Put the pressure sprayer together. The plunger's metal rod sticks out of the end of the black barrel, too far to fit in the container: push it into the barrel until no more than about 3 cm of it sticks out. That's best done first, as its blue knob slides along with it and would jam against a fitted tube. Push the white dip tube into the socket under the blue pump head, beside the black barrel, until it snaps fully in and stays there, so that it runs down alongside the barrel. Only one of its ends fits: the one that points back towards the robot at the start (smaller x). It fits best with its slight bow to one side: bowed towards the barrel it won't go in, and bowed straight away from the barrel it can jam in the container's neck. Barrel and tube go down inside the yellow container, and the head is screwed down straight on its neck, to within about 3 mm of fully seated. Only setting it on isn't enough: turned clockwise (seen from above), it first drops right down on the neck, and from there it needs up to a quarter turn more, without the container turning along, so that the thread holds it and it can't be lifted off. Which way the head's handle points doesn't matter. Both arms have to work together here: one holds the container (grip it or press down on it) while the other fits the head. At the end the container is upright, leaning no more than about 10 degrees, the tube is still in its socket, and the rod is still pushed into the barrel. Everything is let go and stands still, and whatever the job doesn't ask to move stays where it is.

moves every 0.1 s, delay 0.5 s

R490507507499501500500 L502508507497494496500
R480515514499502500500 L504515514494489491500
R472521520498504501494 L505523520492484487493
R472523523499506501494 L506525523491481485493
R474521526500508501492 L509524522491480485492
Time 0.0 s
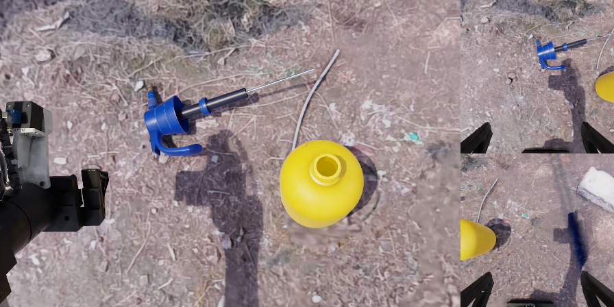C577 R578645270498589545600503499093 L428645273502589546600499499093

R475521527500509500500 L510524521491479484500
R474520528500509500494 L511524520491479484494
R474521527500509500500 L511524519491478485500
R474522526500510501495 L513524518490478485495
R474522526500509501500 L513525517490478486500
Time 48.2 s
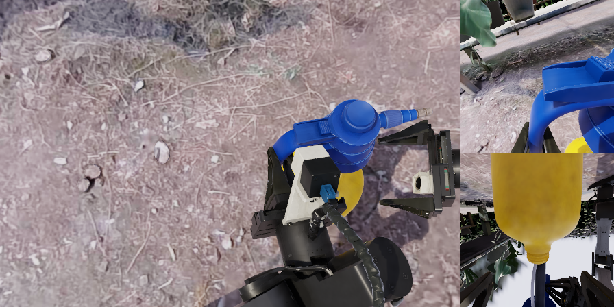C577 R534680278403522503495490401093 L496642280477523595595528516014

L501507500
L501505500
L502503501
L502500501
L502499501
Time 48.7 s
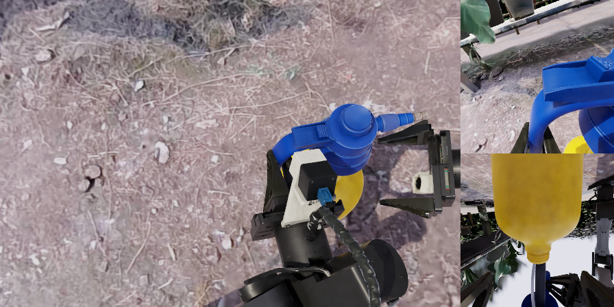C577 R534680278403522503495490401093 L495645280477523595595528516014

L502499501
hold
hold
hold
hold
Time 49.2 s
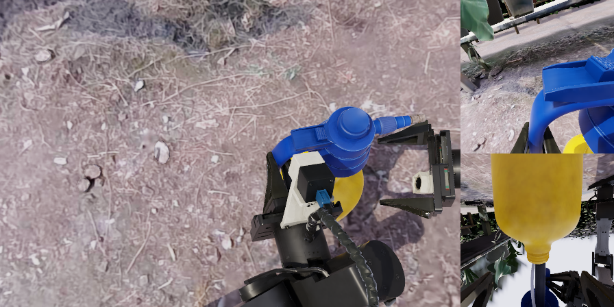C577 R534680278403522503495490401093 L495646280477523595595527516014

hold
hold
hold
hold
L500512498500498500490
L499524495501495501490
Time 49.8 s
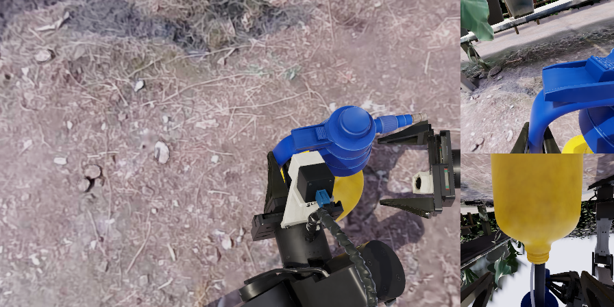C577 R534680278403522503495490401093 L495646280477522595595526517014

L499535493501492502490
L499543492500491504490
L497547492499490505490
L494545491500490504490
R489503501500497502500 L492538491501490504490
R479505502500493504500 L493531491502491503490
R470508503501491506500 L492523493502493503490
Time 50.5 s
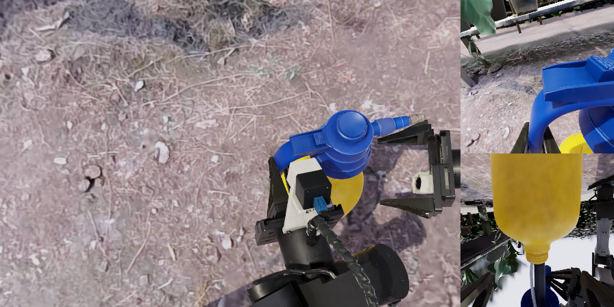C577 R534680278403522503495490401093 L496651279474521594595522521014

R468511506500491508500 L491519494503495503490
R469514506500492508500 L491518495502497505490
R470513508501492508500 L492521496501499506490
R479516505501493505500 L492523496500501509490
R488520502501494502500 L493522497500502509490
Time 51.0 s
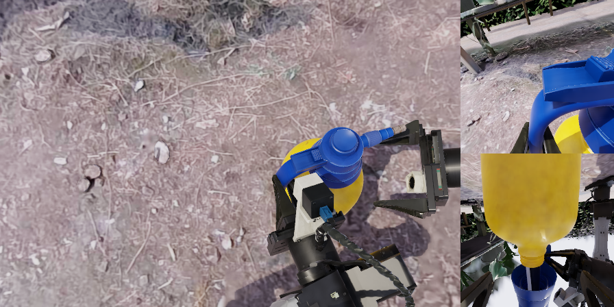C577 R528680278402521496502492400093 L496669276464523590592523531014

R497522498499496499500 L496517499500502509490
R501522496498497497500 L497511500500502508490
R502522495498497496500 L497508500500502508490
R502521494497497496500 L496505499500502508490
R503524493496497495500 L496503500500502508490
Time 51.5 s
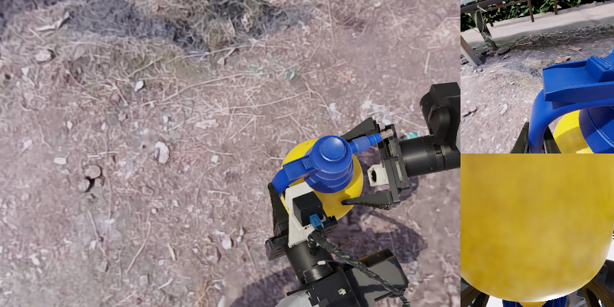C577 R517685278403517484515492401093 L494676274463523590592519534014

R503526493496496494500 L496501500500502507490
R504529492496495493500 L496500500500502506490
R504531491496495492500 L496500500500501506490
R504534491496495491500 L496502500500501506490
R504533491496495491500 L495501499500501507490
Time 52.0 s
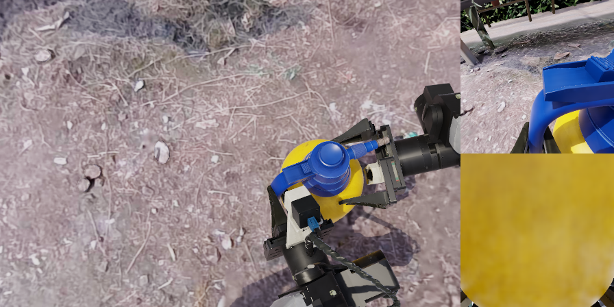C577 R517687278403517483516494402093 L494681274464523591593521531014

R504533491496495491500 L495501499499501507490
R504533491496495491500 L495501499498501507490
R504533491496495491500 L495500499498501507490
R504533491496495491500 L495501499498501507490
R504533491496495491500 L496501499498500507490
